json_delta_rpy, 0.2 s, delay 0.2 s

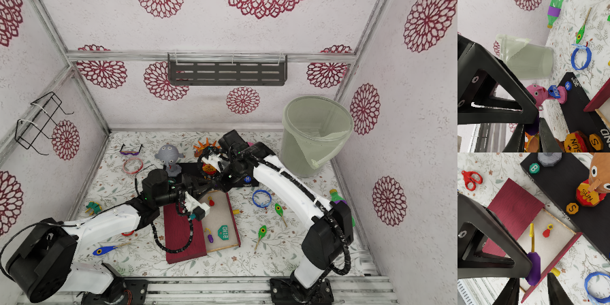R 286 -32 216, 16 46 -87, 77 -61 -18, 30. L 285 -2 210, 39 -90 -20, -18 14 -97, 14. Camera -134 -58 887, 64 -1 -77, -1 -100 1

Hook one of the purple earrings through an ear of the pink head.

{"right": {"position": {"x": 0.1, "y": 0.3, "z": 1.2}, "rotation": {"roll": -0.1, "pitch": 0.3, "yaw": 0.5}, "grip": 0.05}, "left": {"position": {"x": -0.4, "y": -0.1, "z": -0.3}, "rotation": {"roll": 0.1, "pitch": 0.1, "yaw": -0.1}, "grip": 0.00}}
